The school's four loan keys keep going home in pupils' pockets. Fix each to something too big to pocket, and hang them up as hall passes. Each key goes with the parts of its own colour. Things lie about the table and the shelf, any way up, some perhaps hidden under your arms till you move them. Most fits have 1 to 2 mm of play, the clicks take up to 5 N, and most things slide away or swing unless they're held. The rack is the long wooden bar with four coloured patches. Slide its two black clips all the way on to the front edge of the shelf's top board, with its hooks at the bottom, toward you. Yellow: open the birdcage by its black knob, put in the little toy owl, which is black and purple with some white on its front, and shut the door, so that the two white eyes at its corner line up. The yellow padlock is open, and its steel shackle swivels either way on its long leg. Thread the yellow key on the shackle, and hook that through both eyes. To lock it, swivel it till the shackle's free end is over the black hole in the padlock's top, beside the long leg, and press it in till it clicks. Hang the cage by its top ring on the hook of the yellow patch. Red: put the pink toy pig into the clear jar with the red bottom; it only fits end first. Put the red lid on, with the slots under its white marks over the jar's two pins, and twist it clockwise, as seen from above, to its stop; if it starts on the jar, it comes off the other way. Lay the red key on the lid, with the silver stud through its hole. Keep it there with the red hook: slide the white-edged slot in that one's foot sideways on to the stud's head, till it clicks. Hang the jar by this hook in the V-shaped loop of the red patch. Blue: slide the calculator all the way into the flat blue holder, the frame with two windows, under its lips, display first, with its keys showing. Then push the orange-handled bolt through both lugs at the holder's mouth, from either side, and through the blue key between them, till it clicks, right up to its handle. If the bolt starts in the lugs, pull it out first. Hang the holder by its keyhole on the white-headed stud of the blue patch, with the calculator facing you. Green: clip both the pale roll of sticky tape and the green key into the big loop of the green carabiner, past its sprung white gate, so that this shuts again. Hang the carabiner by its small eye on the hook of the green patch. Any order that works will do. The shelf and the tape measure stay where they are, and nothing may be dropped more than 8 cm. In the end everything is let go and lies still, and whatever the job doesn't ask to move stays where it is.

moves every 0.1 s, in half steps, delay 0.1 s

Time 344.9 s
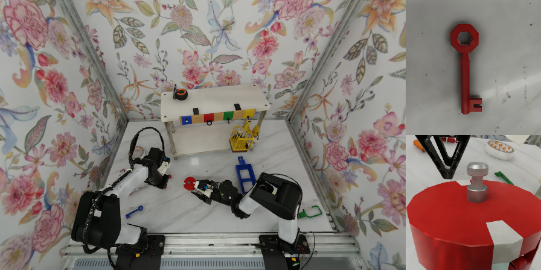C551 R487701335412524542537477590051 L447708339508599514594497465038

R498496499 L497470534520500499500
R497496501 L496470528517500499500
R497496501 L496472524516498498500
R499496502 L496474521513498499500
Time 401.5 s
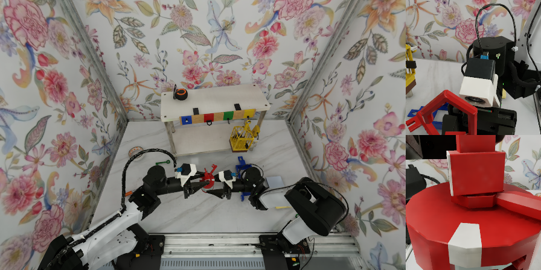C551 R502676325400502502502500600051 L504656323598507521521499402035

R501496488502494501490 L496494517503490499500
R499496490502494501490 L496494517503490499500
R499496490504494501490 L496500509501494503500
R501498491504496501490 L499506502497500505500
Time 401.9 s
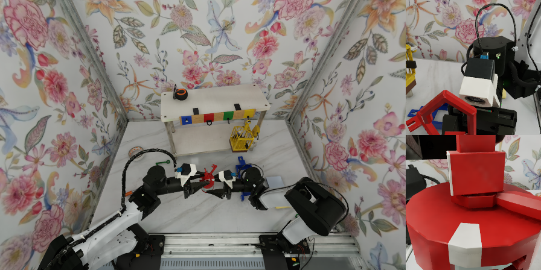C551 R502676325400502502502501600051 L504656323597507521521499402035

R501498491 L479502498498500503500
R501498491 L466500497499498502500
R500498493 L458498494
R499504494 L470498495503498499500
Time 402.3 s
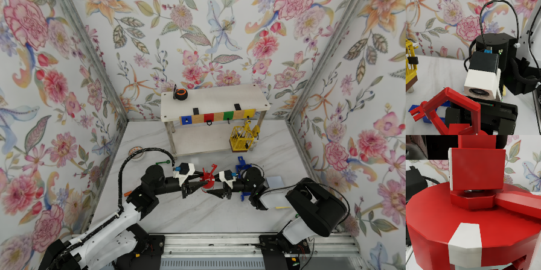C551 R503675325400501501501499600051 L501655323597508522522497403035

R499512497 L474502492
R500514500 L477506494504500501500
R500514500 L475502498506498499500
R500514500495500497490 L476498496508498498500
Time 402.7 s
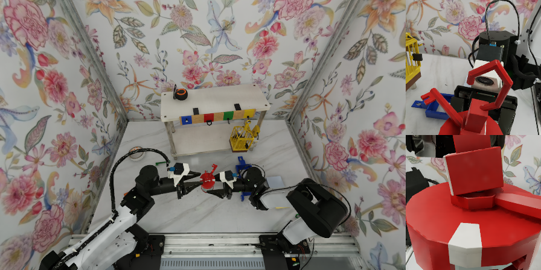C551 R503674324400500500500497600051 L497655323597509523523496403035

R500512500495500497490 L479498496508498498500
R500512500495500497490 L479500496508498498500
R500512500495500497490 L478500497507498500500
R500512500 L484502499507498500500
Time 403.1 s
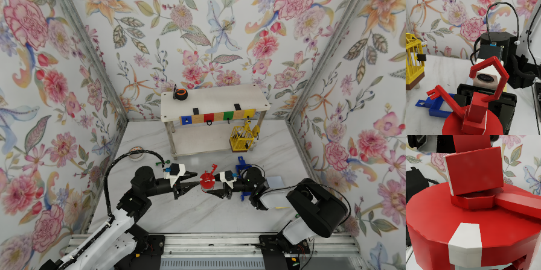C551 R503674324400500500500497600051 L494654322597508524524497403035

R500510500 L491502499507500500500
R500506500 L496502499506500499500
R500504500 L496502499506500499500
L496500499507500500500
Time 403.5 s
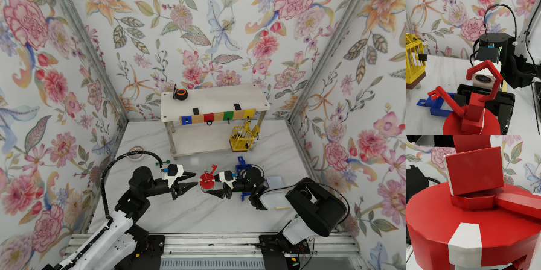C551 R502675325400501500500498600051 L493653322597507524524498403035

L494500501507498500500
L496500502506498499500
hold
hold
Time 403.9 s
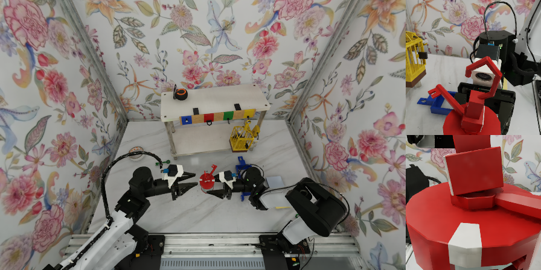C551 R502675325400501500500499600051 L493655322597508524524498403035

L499492502
L500492500
L500494500
hold
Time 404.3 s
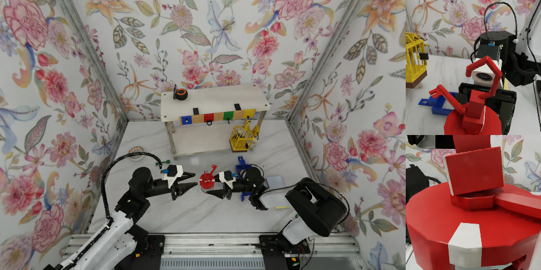C551 R502676325400501500500499600051 L493654322597507524524499403035

hold
hold
hold
R490496529503514502490 L476522511480472513500
R479492561505528503490 L453544520460444524500
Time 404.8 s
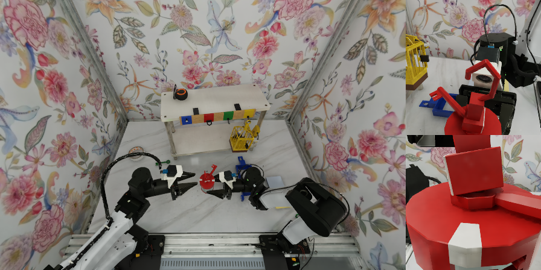C551 R502676325400501500500499600051 L493654322596507525525500403035

R470488588507542504490 L434528516461432522500
R463476603512552508490 L423504514469434518500
R457474604513556509490 L420496531477438513500
R455476604511558509490 L421506543478444512500
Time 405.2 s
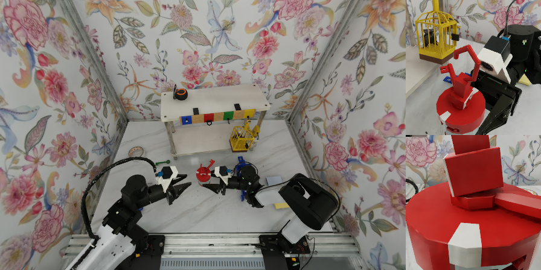C551 R498678335401503517517499599051 L484655322586517549550494414035

R449484603511562509490 L425522556478448512500
R445486601509566511490 L426526561480452508500
R433496576508560510490 L426526568481454507500
R426502557505556511490 L423530576479456506500
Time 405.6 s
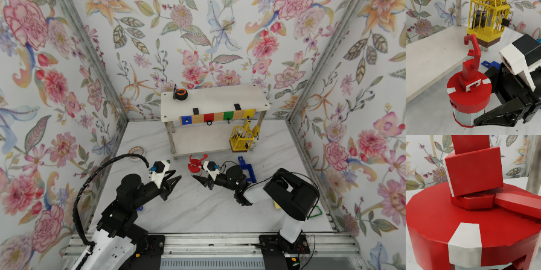C551 R488682347409505541541498591051 L473659331569527568572490431035

R424510528505550511490 L447520554483470503500
R423516511502546511490 L475502527490486501500
R455498511504536512490 L497484505
R483474518506526516490 L500476500
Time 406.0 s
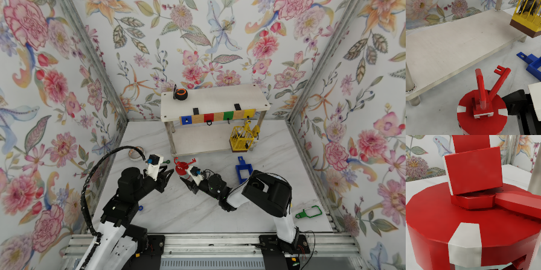C551 R474692347418510556556497583051 L464665339556535575583487445035

R504454527508520517490 L501476498
R508448532509516518490 L503476499
R502450523509512518490 L503480499
R498450518509508518490 L503490499
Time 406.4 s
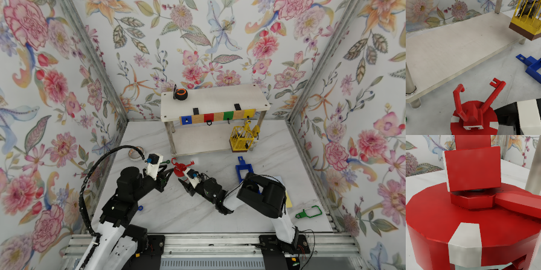C551 R473693347422511562562496579051 L464663339556534576582488445035

R497456512508504517490
R498468506504502512490
R501484503503500507490
R500496500
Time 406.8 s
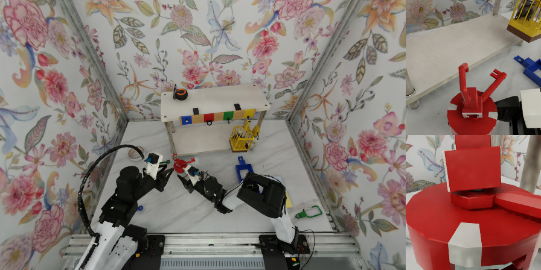C551 R473688349423503564564498577051 L464662339557534575582487444035

hold
hold
R498504499
R498506499
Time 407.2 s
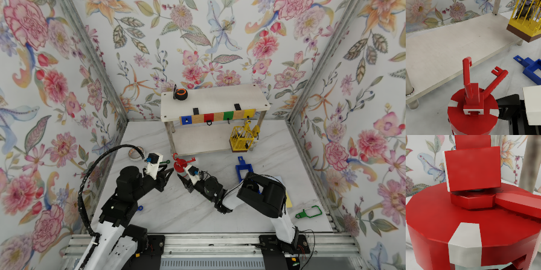C551 R473687349423501564564499577051 L464662339557534575582487444035

R498506499
R498504499
R498504499
R500506500
R500504500
R498504499
R498504499
R498504499
R498504499
R500504500
R500504500
R500504500 L509498518497502498500
R500504500 L516498534492504497500
L520498542489504495500
L515494532493504496500
L516492520
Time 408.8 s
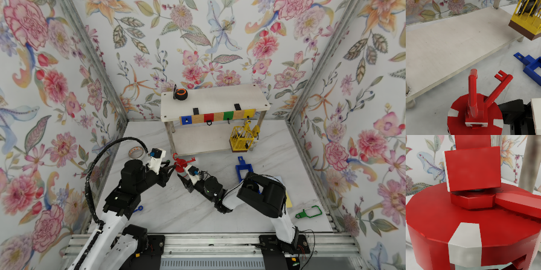C551 R473687350423502564564499577051 L466664344557540572581483445035

L516494513
L518496512504502498500
L517500514
L514506514
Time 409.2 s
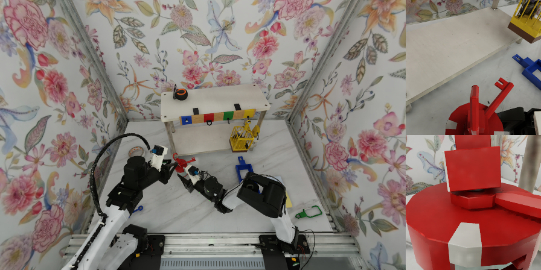C551 R473687350423502564564499577051 L468664346559540571581481444035

L513504513501500498500
L513502513
L511500509
L507498507
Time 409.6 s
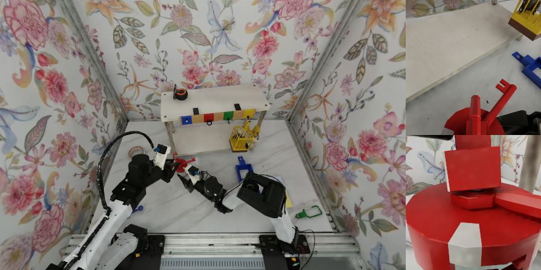C551 R473687350423502564564499577051 L470667348559542569580480444035

L503496502
hold
hold
hold
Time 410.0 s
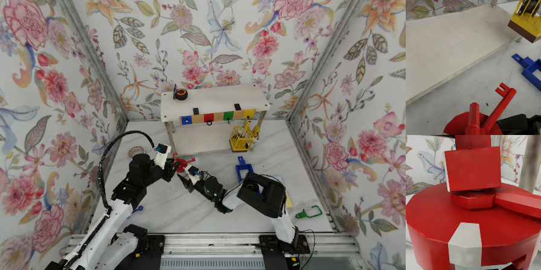C551 R473687350423502564564499577051 L470666349559541570580480444035

L505504503
L507506507
L509510508
L506514506
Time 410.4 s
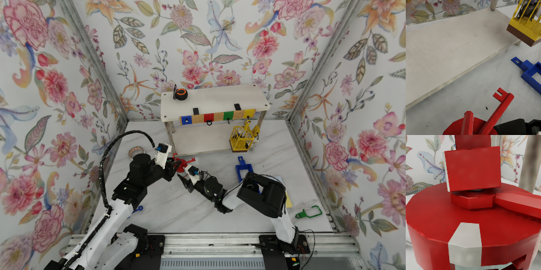C551 R473687350423502564564499577051 L471665349559539570580481443035

L502512504
L499510502
L500510500
L498512499
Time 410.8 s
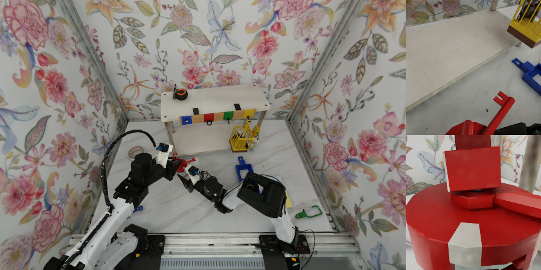C551 R473687350423502564564499577051 L472665350559539571580481443035

L498512499
L498512499
L498512499
L499510497
L499510497
L498506499
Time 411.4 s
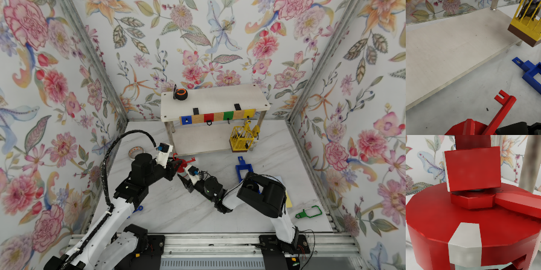C551 R473687350423502564564499577051 L472666350559539570580481444035

hold
hold
hold
L501500498499502502464
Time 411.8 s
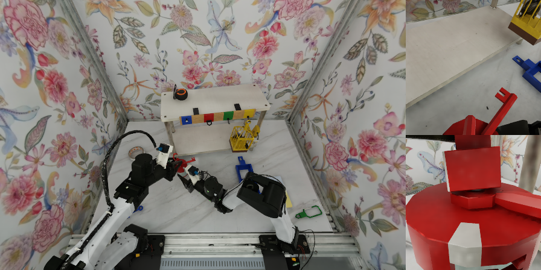C551 R473687350423502564564499577051 L472667350559540570580480444035

L501500498499502502464
L501500498500502500486
L501500498500502500488
L501500498500502500488
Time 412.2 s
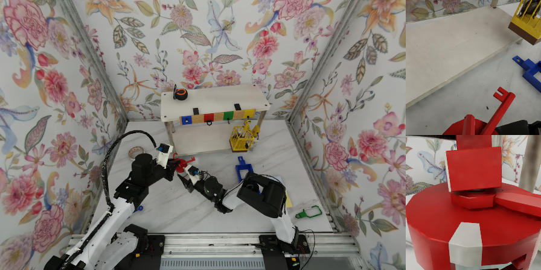C551 R473687350423502564564499577051 L472667350559540570580480444013

L503500499500502500488
L503500499
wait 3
R501500498500500500529
R499498497500500500529
R499498497500500500526
R501502498 L500492500
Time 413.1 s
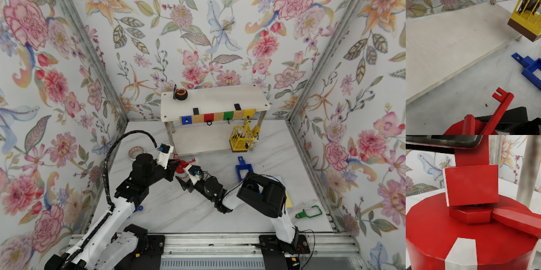C551 R473687350423501564564499577078 L472668350559542569580480443013

R500504500 L499488502
L499488502
R500504500 L499488502
R500498500500502500500 L499488502
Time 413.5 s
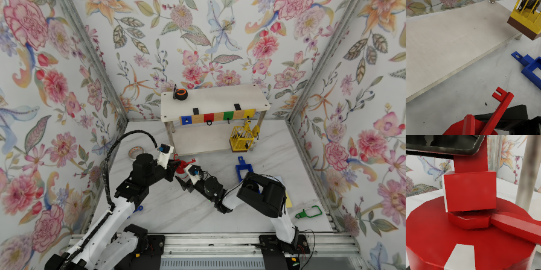C551 R473687350423501564564499577079 L472668350560542569580480443013

R502494501501502503500 L499490502
R517494489 L499492502
R530496479 L501494503
R542500470500502500500 L499494504
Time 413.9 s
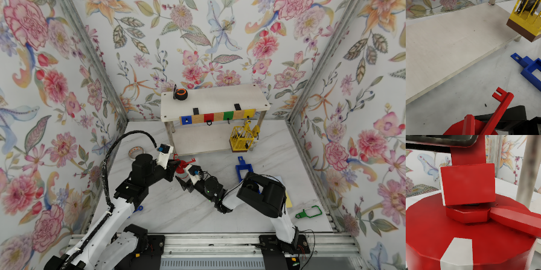C551 R473687349423501564564499577079 L472668349560541569580480443013

R540494469 L499496504
R532482471 L498496503
R520478480
R521482483501502503500
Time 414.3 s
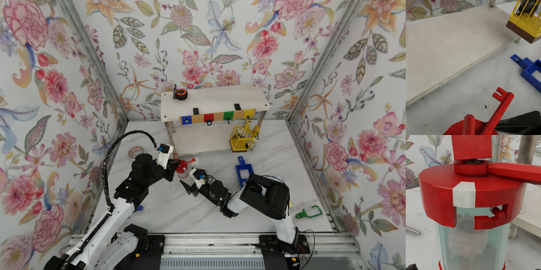C551 R479689345423503564564498577079 L472667349560540569580480443013

R522486486
R523490484
R521494483
R519496482
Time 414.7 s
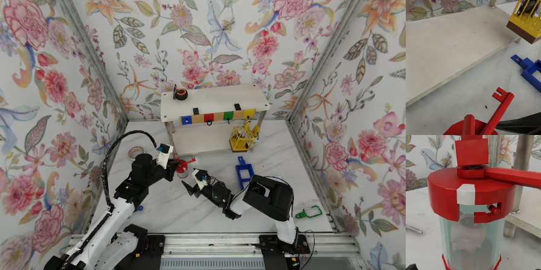C551 R481688344423503564564498577079 L472667350560540570580480443013

R519494482
R516488487
R513488492
R509488494
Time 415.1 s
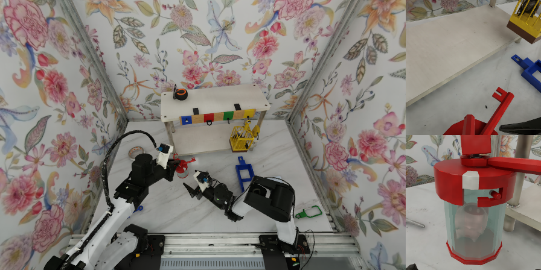C551 R482688342423504564564498577079 L472667350560540570580480443013

R508490496
R509492494
R509492494
R506492494
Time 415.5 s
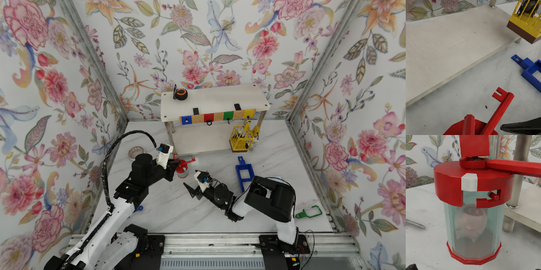C551 R483688341424503564564498577079 L472667350560540570580480443013

R504494498
hold
hold
hold
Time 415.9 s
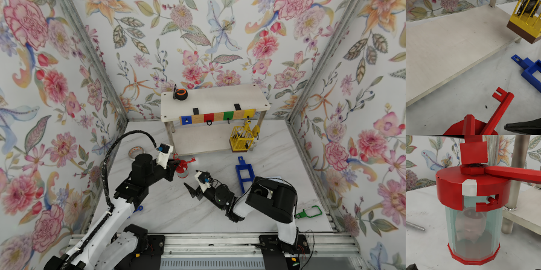C551 R484687341424502565565498576079 L472667350560540570580480443013

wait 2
R560550489471516476500 L497470512498484503490
R621598477443536452500 L491440525496470507490
R658594461433542446500 L516420534496460509490
R665580454436544448500 L537424539494452508490
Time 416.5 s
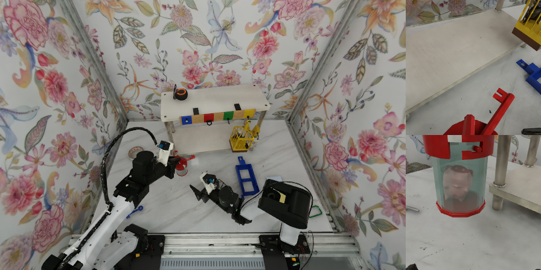C551 R493690338430517569570502571079 L473661352554540574584483448013

R660572450439538450500 L549458538489446512490
R657572448441532451500 L546484540485440516490
R648566461443528455500 L532490545486432517490
R645564474445524456500 L526484544489430519490
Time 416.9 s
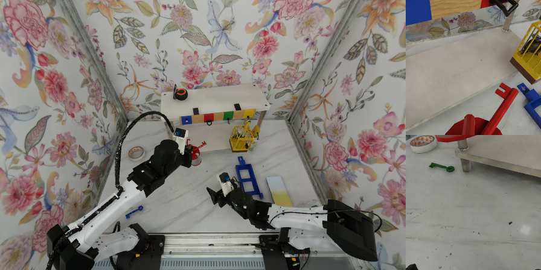C551 R513687332443538573581511558079 L488650357540544580591487461013

R639568501447526457460 L520480542492430519490
R629558516448524463460 L518480538494430520490
R622554530449524468476 L529480539496434517490
R617554537449524471500 L541482539499440516490
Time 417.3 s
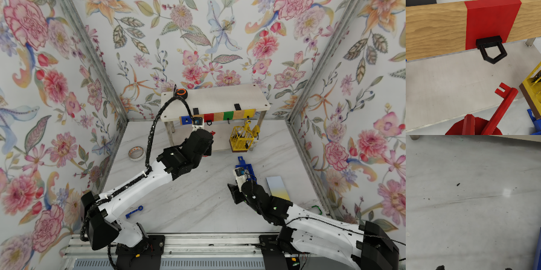C551 R535691336462559572591510540040 L500643365516547587599491486013

R607552538454520475500 L528524530498450518490
R594550536456516476500 L507564519496458521490
R580544527460512481500 L476570501493468522490
R572536526463510483500 L467546495494476520490
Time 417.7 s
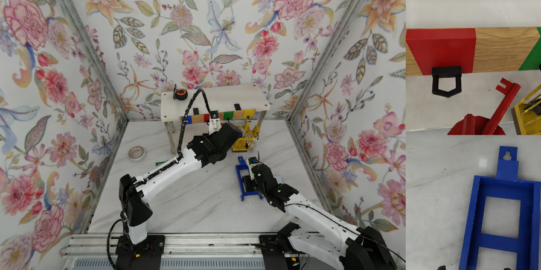C551 R554696346482574565598506519039 L512645372499548588600493505013

R567534525467510485500 L465514491500482514490
R566534524466510487500 L469498492502486511490
R543530512472504491500 L472500491502488511490
R518522498478498493500 L474502492501490513490
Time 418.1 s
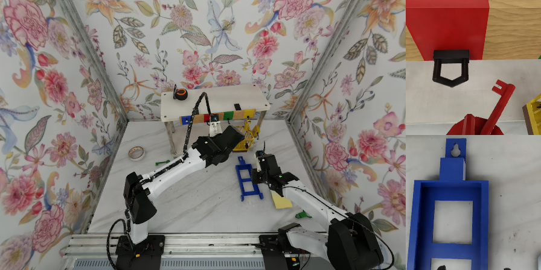C551 R566700354495582557600502507039 L510648372494549587599495510013

R502516487483494496500 L477504492499492512490
R496512485485492497500 L483504493499494509490
R494512487487492498500 L488502497500496507490
R496512488487494498500 L494502498
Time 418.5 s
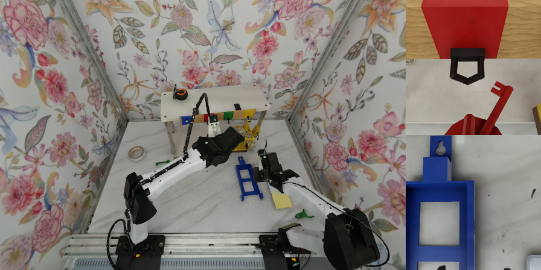C551 R568701354496583555600501506039 L508648371489548587599499513013

R498512489488496499500
R499510490491498499500
R500506493
R501502496
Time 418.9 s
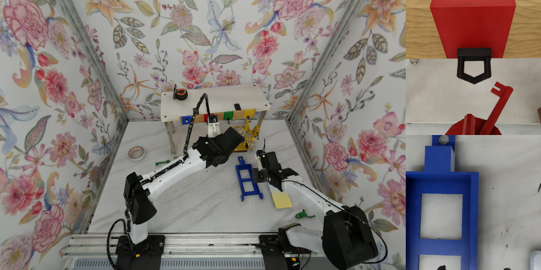C551 R567702353495586551600500509039 L507648371487548587599501514013

hold
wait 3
L503502514
L504504527500504500490
L502504526
